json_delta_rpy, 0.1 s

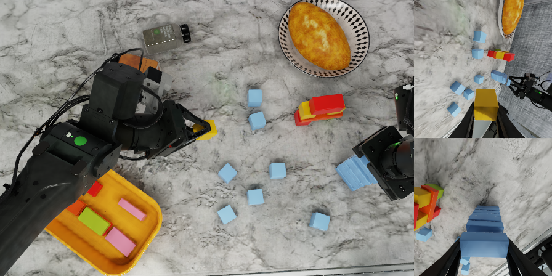R 247 -312 117, 10 -5 -99, -85 -52 -7, 58. L 322 2 151, 14 -78 -60, 16 -59 80, 28. Camera 152 -3 749, 25 -1 -97, -6 -100 0

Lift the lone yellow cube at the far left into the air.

{"right": {"grip": 0.18}, "left": {"position": {"x": 0.4, "y": 0.2, "z": 0.4}, "rotation": {"roll": 0.3, "pitch": 0.0, "yaw": -0.2}, "grip": 0.00}}
